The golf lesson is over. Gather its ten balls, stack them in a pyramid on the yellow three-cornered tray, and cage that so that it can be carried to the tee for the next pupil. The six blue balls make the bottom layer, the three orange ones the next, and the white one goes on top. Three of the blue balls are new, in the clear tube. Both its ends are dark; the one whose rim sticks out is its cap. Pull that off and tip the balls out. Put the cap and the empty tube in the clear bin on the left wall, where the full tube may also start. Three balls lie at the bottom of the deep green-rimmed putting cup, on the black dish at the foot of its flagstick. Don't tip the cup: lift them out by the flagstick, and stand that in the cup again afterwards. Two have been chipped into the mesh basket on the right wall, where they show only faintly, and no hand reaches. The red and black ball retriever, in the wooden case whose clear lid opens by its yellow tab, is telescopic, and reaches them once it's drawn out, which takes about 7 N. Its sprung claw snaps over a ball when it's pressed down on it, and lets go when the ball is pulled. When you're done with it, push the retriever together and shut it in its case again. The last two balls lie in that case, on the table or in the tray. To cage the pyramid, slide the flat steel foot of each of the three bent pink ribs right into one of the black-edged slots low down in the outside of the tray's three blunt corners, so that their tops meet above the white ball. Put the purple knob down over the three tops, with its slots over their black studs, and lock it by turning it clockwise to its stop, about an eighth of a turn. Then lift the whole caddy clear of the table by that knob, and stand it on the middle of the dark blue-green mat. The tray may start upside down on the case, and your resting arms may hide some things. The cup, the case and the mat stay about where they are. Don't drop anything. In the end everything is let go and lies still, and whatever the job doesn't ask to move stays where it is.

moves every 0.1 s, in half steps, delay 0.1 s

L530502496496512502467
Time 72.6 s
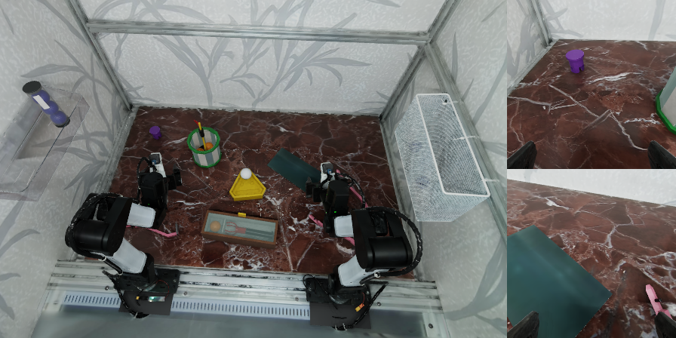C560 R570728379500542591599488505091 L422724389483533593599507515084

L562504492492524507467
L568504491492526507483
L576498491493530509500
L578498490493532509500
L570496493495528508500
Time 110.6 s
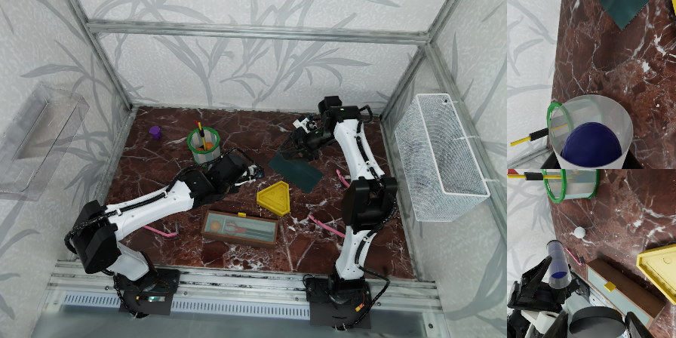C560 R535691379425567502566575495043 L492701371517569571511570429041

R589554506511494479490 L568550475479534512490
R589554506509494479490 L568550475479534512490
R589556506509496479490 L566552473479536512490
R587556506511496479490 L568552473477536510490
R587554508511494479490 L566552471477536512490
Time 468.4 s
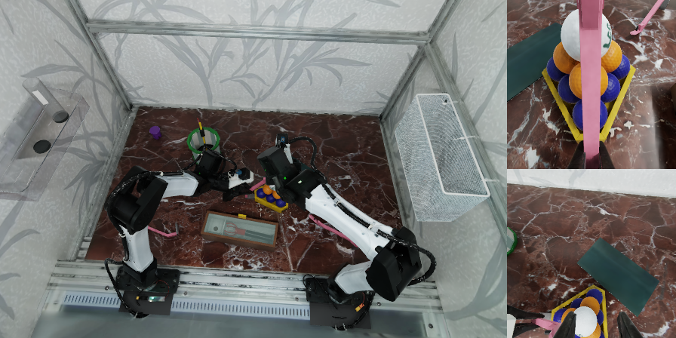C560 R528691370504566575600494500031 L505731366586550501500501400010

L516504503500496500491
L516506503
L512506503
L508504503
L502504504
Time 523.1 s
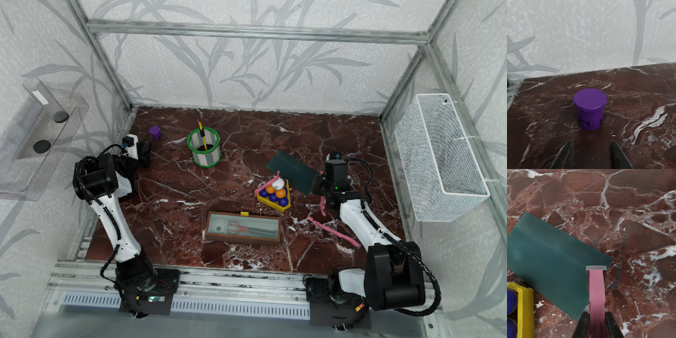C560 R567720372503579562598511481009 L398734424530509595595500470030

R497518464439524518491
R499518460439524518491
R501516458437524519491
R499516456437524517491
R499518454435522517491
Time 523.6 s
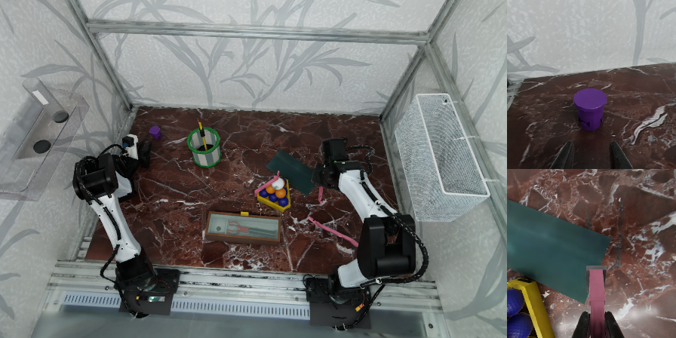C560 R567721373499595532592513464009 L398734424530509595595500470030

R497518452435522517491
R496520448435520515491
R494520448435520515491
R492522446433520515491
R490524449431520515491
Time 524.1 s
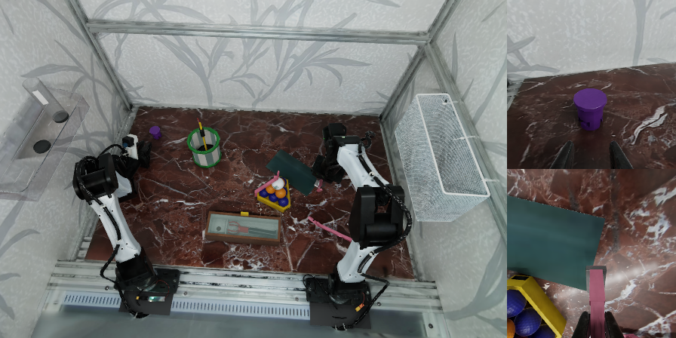C560 R566724374492600502587508451009 L398734424530509595595500470030

R492530448445516510491
R492532446456510507491
R494526444468508504491
R497522452474506502491
R499526456476506502491
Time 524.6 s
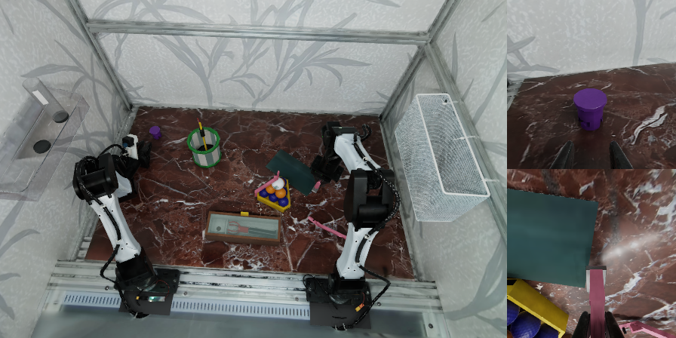C560 R565728372488599490584505447009 L398734424530509595595500470030

R499526456476504502491
R499528458478504502491
R499528462480504499491
R499530464482504499491
R499528464482504499491
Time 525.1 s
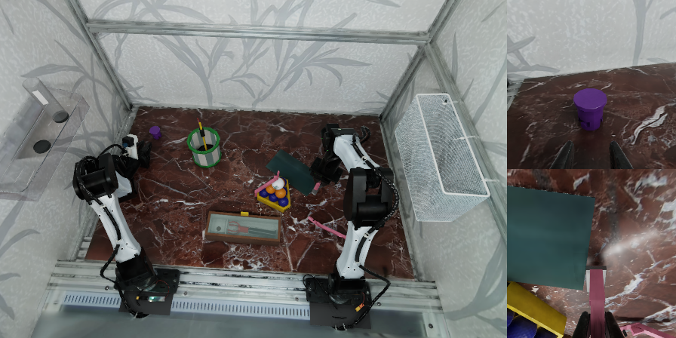C560 R565731371488598488584504446009 L398734424530509595595500470030

R499522464482504499491
R500516466482502499491
R500514466482502499491
R499514464482502499491
R499512464482502499491
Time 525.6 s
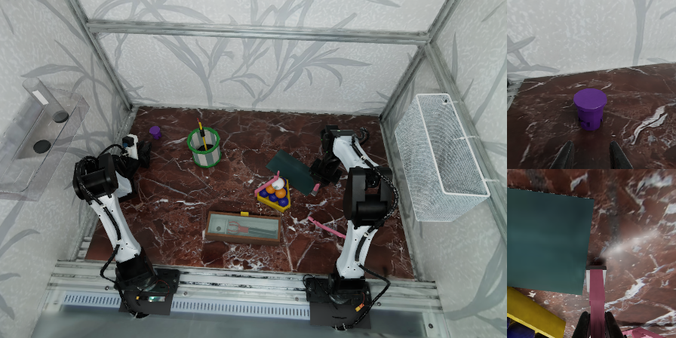C560 R565733371488598487584503446009 L398734424530509595595500470030

R500510466484502499491
R500506470486502501491
R500504478490502501491
R501504484492500501491
R501504490
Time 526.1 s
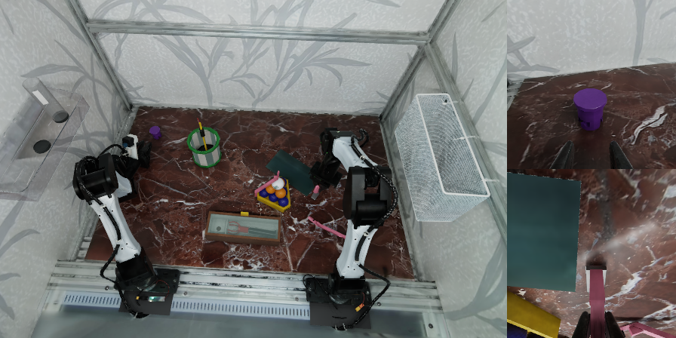C560 R565733367488597481583500445009 L398734424530509595595500470030

R502502494
hold
hold
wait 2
R500502500500500500517
R500502500500500498517
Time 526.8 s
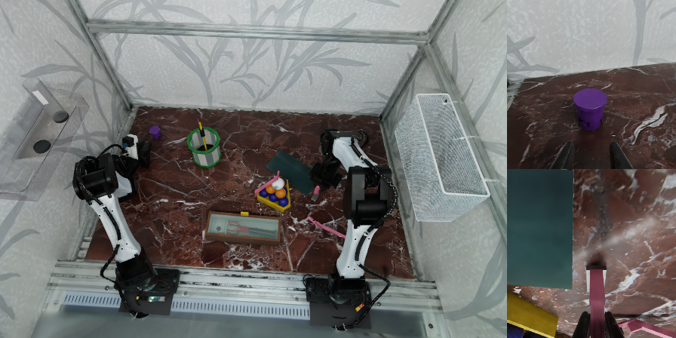C560 R565734367487597480583500445011 L398734424530509595595500470030

R500502502500500498514
R500496506
R499492508
R499492508
R501494510516500493500
R501498512527500484500
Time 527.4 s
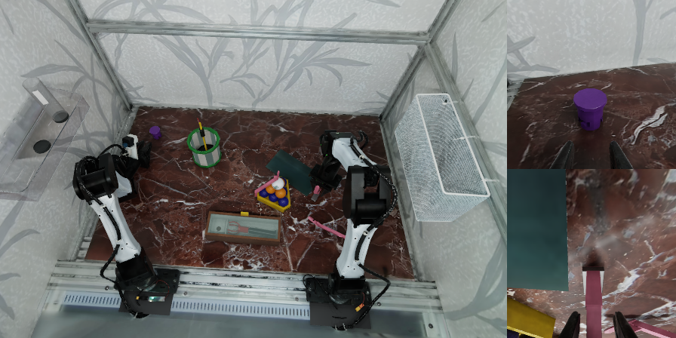C560 R566736365488597479583498444025 L398734424530509595595500470030

R503500512538502477500
R502492522548500474500
R503486536543502481500
R505484542533502488500
R507488540524502494500
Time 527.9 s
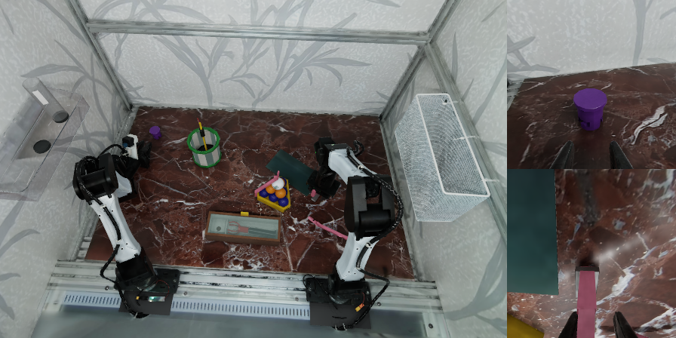C560 R565737364499600493583497445025 L398734424530509595595500470030

R504490528518502497500
R503488520514502497500
R501488516512502497500
R501488514510502497500
R501490510508500499500
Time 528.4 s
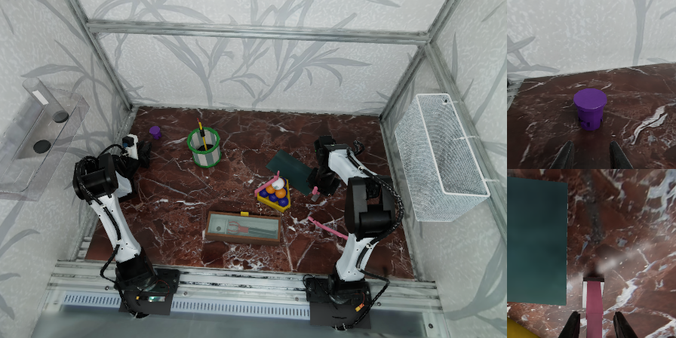C560 R566736367500600498583499444025 L398734424530509595595500470030

R498494504
hold
hold
hold
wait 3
R500500500500500500475
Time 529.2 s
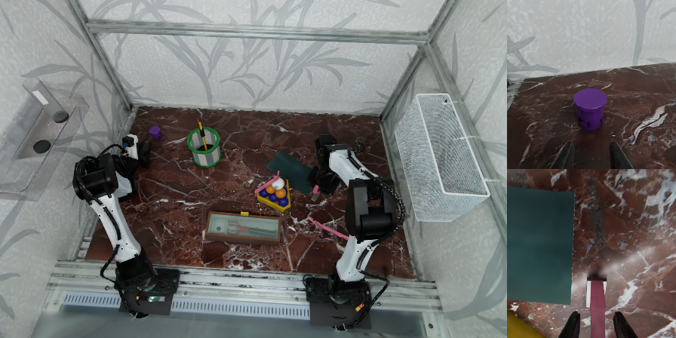C560 R566735368501600500583500444025 L398734424530509595595500470030

R500500500500500500475
R500500498500500500490
R500500500500500500490
R500500500500500500490
R500484500
R500468500
R481456519
R465446543500498500490
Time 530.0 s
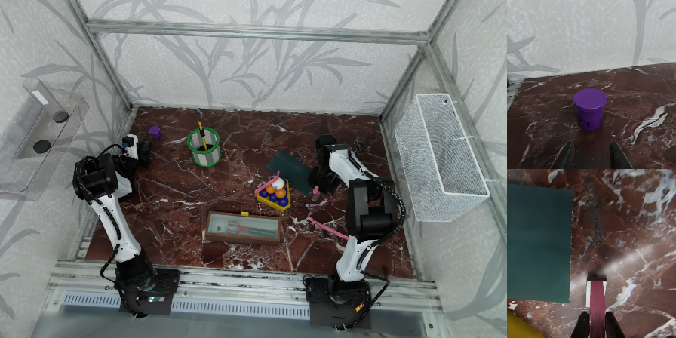C560 R566734367501600499583499444011 L398734424530509595595500470030

R449452566502496500490
R444478564
R464506533488500499490
R466516529486500499490
R465514539490500499490
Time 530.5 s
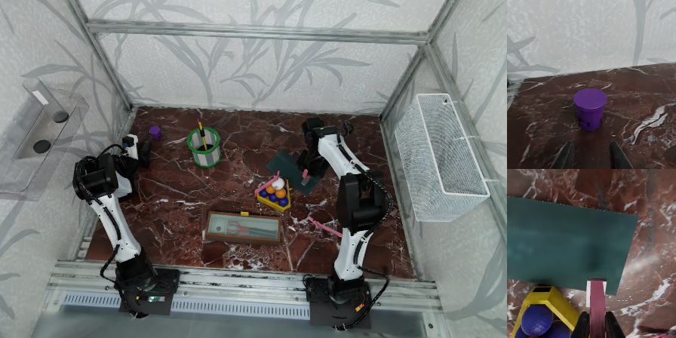C560 R555726379500600503585502448011 L398734424530509595595500470030

R471510538494502498490
R463516543494500498490
R465522537492500499490
R469522540494500498490
R470528530494500498490
